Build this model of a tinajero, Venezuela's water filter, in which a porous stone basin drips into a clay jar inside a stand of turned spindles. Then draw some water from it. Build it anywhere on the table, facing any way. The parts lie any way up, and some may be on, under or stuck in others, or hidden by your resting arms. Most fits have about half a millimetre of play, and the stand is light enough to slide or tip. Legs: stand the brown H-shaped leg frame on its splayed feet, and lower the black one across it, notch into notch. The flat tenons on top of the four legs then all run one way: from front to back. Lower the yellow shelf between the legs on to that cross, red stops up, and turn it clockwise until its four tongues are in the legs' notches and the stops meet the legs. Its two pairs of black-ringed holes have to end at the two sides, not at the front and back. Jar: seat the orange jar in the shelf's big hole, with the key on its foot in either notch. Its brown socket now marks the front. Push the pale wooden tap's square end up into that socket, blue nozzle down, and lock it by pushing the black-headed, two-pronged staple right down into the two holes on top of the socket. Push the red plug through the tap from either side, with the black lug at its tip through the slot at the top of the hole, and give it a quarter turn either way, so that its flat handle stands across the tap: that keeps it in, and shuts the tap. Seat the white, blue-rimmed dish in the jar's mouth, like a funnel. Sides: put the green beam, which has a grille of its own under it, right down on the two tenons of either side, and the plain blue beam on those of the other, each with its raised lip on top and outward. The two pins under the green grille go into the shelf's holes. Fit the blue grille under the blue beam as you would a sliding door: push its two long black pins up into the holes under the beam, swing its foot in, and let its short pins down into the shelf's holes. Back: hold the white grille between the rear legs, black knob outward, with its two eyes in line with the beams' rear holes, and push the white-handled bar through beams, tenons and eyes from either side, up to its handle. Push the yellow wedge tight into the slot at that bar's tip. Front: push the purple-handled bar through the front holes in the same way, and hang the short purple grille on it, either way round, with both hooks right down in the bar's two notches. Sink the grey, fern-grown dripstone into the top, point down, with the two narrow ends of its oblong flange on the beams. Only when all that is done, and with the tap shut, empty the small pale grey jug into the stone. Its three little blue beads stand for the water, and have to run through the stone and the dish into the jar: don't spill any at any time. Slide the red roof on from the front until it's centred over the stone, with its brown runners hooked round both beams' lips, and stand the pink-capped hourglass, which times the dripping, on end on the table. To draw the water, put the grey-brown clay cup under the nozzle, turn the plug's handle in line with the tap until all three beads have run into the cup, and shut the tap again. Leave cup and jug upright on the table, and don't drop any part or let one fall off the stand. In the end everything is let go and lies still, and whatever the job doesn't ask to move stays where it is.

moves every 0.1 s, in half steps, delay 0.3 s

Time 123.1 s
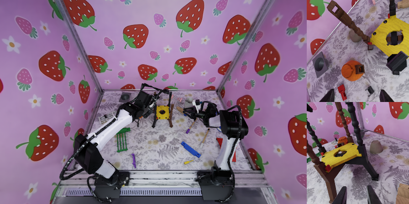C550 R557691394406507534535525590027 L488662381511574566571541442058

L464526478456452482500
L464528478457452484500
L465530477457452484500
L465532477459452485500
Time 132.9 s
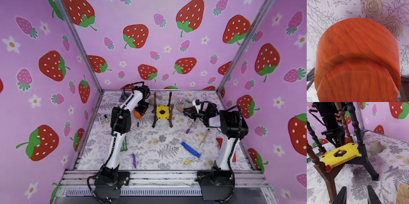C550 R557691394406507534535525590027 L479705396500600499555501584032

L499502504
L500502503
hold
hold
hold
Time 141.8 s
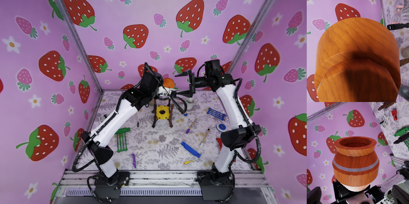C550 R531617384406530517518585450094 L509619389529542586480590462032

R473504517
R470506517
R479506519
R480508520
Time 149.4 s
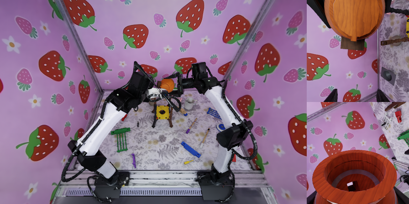C550 R518622388407530519518585451084 L490615380516550585496587450050

L435520497486474475500
L435522494484474471500
L447514491487480473500
L441518489487476473500
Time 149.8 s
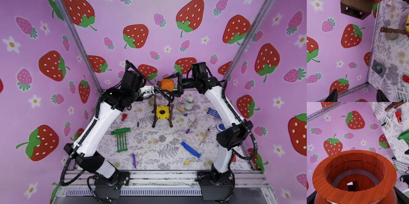C550 R518622388407530519518585451084 L481618381510554583510583445050

L442524485485474469500
L455520484489480474500
L446524485487476473500
L447530481485474469500
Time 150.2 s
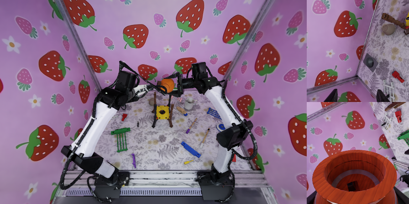C550 R518622388407530519518585451084 L472624381506560580526576441050

L459520482489480474500
L453526480487476473500
L455530477487476471500
L444544471482470467500
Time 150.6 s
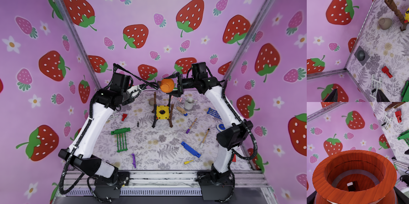C550 R518622388407530519518585451084 L462630381501567575542567439050

L439548468482466464500
L449548465481466461500
L454548461481468461500
L460548460482468460500
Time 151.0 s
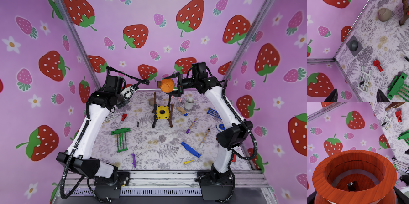C550 R518621388407530519518585451084 L453638378498573568559556442050

L464552458482468460500
L469552457482466460500
L472552457484466461500
L478552456484468461500
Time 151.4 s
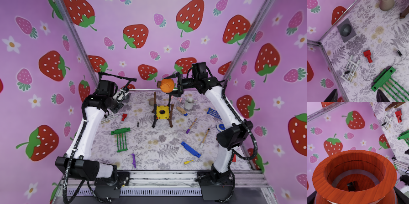C550 R518621388407530519518585451084 L444649373499581559577538449050

L480552456484468461500
L488546462489472464500
L495542466492474467500
L502534477496480472500
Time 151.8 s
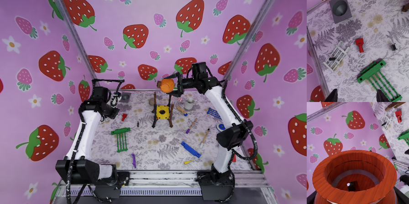C550 R518621388407530519518585451084 L438660367503587549591518462050

L504526488499484477500
R514488501503500500490 L518504503506496482500
R529476501507500498490 L531486513509506484500
R536466494518496496490 L547468524515516483500
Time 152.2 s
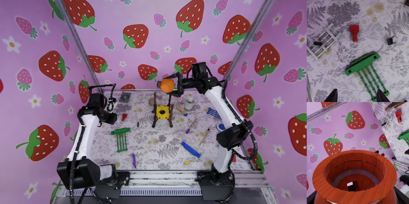C550 R518621388407530519518585451084 L436669361509590543596504473050

R540460490529494494490 L557462530517522480500
R537478490536490492490 L574450537521530475500
R534490488538490488490 L584442542523534472500
R524490488532490491490 L567450534518530479500
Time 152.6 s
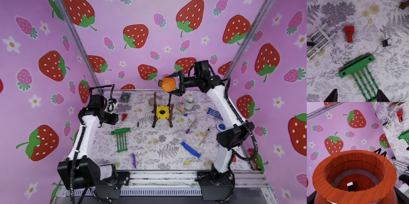C550 R521616387406529520519589457084 L440669363516588544595497470050

R522484484539490491490 L572448531519532477500
R520482483544488490490 L579446528521534475500
R518484486538490493490 L569450524520530480500
R518492489539490491490 L573444522521534478500
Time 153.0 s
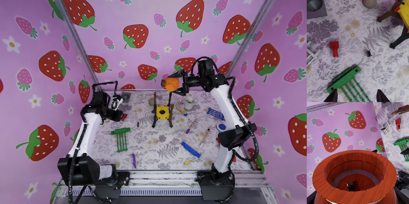C550 R524616385407531520525592471084 L449665367531583547590490458050

R516502492540490490490 L578438523522536477500
R515510496534492490490 L569444518520532480500
R514512498537490490490 L574442515519534477500
R514508498543490489490 L579438511521536475500
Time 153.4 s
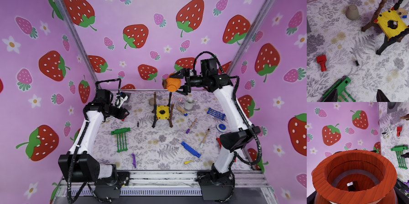C550 R526612382407530521529595492084 L460660370546576546582484445050

R513506502538492493490 L567442510519532477500
R510504500542490491490 L575438506521534475500
R508504499546490492490 L578434503522536474500
R509502502540492492490 L569442501519532477500
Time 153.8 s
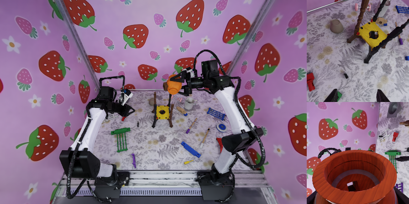C550 R527614380407531520533594508084 L470655372559568543571481433050

R506506499542490491490 L573438499521534475500
R506504499547490490490 L576434494521538475500
R503508502540492492490 L565440496518532479500
R504512501542490491490 L570436489521536475500
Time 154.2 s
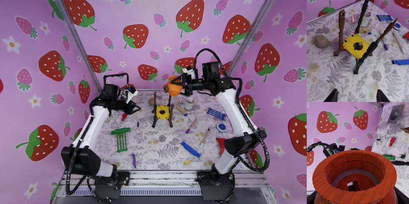C550 R527614378407530521535590525084 L479650372571560538560478423050

R503510502547490490490 L573434485522538474500
R504508505540492492490 L562440486519534477500
R505512504543492492490 L567438483521536475500
R503512502547490490490 L571436478519536474500
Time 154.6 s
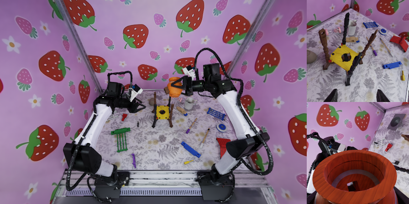C550 R528615376407530521536583543084 L489645372581551530546478414050

R503510502539492491490 L561444481517532477500
R503512502544492490490 L564446477517530477500
R500514500550490490490 L561446478514530478500
R500522497554488488490 L563454479513526479500
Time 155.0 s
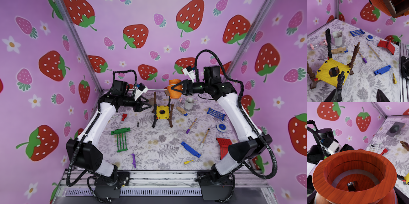C550 R528617375407529521536572559084 L499639369589541519530479407050

R498520499558488488490 L561460481511524481500
R497524500559488487490 L541468488508514486500
R497526500561488488490 L522474494507510490500
R496526499561488488490 L510482497503506492500
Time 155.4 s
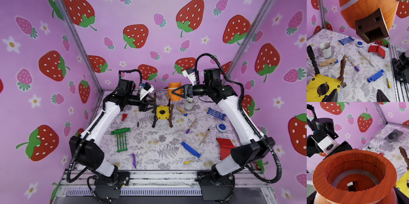C550 R528619373406528521534557575084 L508636367594534510517482403050

R494526501558490488490 L507486498502506494500
R496518505547492490490 L507486498502506494500
R496514509540494492490 L506486495502506494500
R497514510535496493490 L505488496502504497500
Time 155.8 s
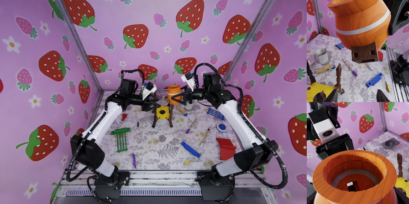C550 R528623370406527521530534589084 L510634366594531509515483403050

R497520508532496494490 L502488497
R494520508528498493490 L501490498
R493520510525498493490 L501492498
R493518512521500495490
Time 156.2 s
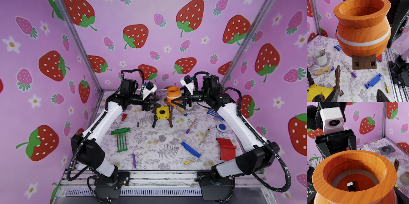C550 R527625369406526521527519595084 L510633366595530508513483402050

R496514512515502496490
R499510514510504497490
R499504514507504498490
R501504513505504496490
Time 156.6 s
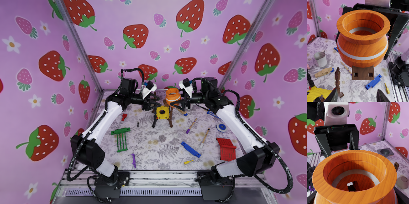C550 R526628368406526521524510596084 L511632366595529507513484402050

R501506513505504496490
R502506511
R500506510
R500504507
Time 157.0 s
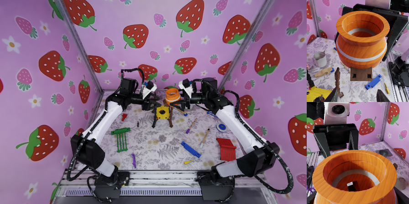C550 R526627369406526523525507597084 L511632366595529507513484402050

R499504504
R499504504
R499504504
R498504503
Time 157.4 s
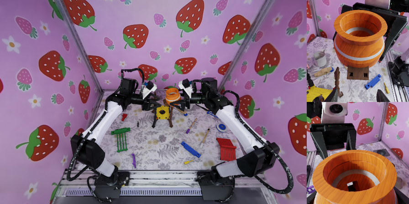C550 R526628369406526524526505596084 L511632366595529507513483402050

R498504503
R498504503
R499504502
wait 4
L510502503
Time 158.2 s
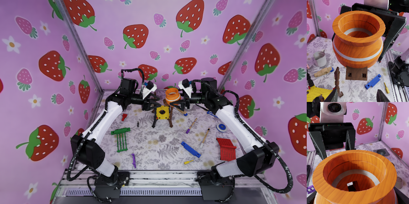C550 R526628370407526524526506596084 L511632366595530507512484402050

L522506504503500500500
L531508505
L534508510505500496500
L522506511
L519510511
L517514510
L521518508
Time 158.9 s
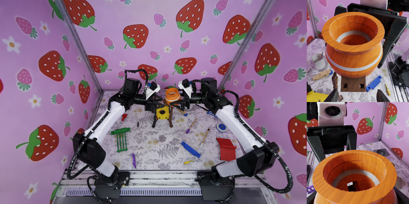C550 R526628370407526524526506596084 L516632366596529506510487401050

L515520506
L512520507494496501500
L512518507494496501500
L517518507
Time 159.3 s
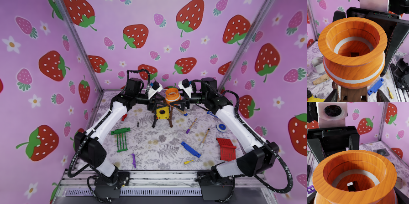C550 R526628370407526524526506596084 L519633366596528506510488401050

L517520507
L514518505
L509512502
L504510501
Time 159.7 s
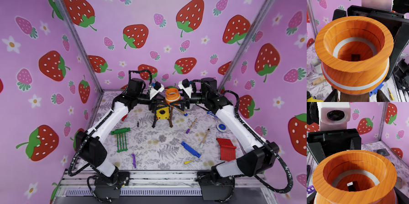C550 R526628370407526524526506596084 L520634367596529507511487401050

L503510500
L503508500
L503510500
L502508501
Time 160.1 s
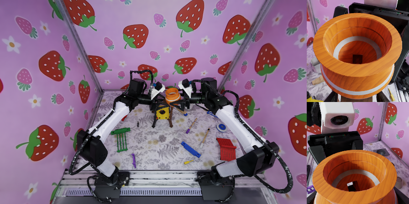C550 R526628370407526524526506596084 L521634367595529508512487402050

L499504502
hold
L498500499500500500460
L498502499500500500460
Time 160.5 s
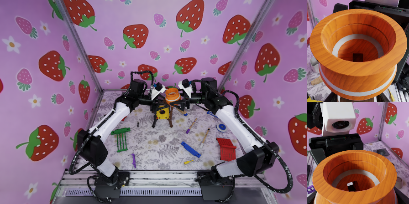C550 R526628370407526524526506596084 L522635367596529507512486402050

L501496498501500498467
L500496500501500498469
L500496500501500498469
L500494500501500498469
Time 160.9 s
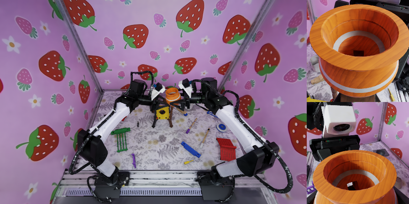C550 R526628370407526524527505596084 L522636367595529507512485402032

L500494500
L500494500
L500496500
L500494500
L500494500
L500494500
L500494500
L500494500
L500496500
L500496500
L500494500
L500496500
L500496500
R500500500 L500496500
L500496500
R500500500500500500514 L500496500
R500500500500500500511 L500496500
R500500500500500500510 L500496500
R505502506
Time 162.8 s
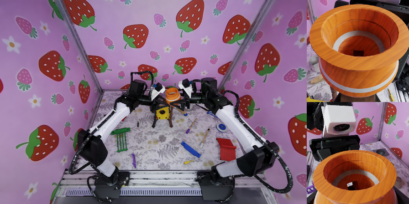C550 R526628370407526524527506596084 L522636367595529507512485402032

R505502506
R505502506
R504502505
R504502505
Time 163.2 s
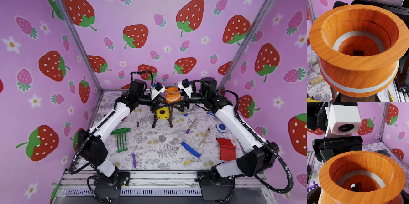C550 R525628369406526523525505597094 L522636367596528508512485402032

R504502505
R505502504
R503502502
R503502502
R518496499
R535492496
R557484490
R569474481
R575466469
R577462463506498502500
